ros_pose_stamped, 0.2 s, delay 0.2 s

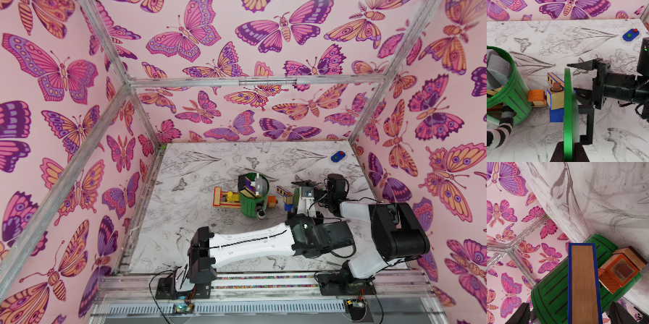R 354 -151 99, 46 82 -35, -67 6 -74, 62. L 189 -116 261, 82 -13 -55, -12 -99 6, 9. Camera -105 73 888, 62 0 -78, -2 -100 -1
right_pose: {position: {x: 0.3537, y: -0.1506, z: 0.0987}, orientation: {x: -0.685, y: 0.451, z: 0.042, w: 0.570}}
right_gripper: {position: 0.0622}
left_pose: {position: {x: 0.1888, y: -0.1161, z: 0.2611}, orientation: {x: 0.880, y: -0.040, z: 0.470, w: 0.053}}
left_gripper: {position: 0.0086}

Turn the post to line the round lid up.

right_pose: {position: {x: 0.3523, y: -0.1384, z: 0.0893}, orientation: {x: -0.679, y: 0.456, z: 0.049, w: 0.573}}
right_gripper: {position: 0.0616}
left_pose: {position: {x: 0.1923, y: -0.1134, z: 0.2727}, orientation: {x: 0.873, y: -0.033, z: 0.484, w: 0.058}}
left_gripper: {position: 0.0000}
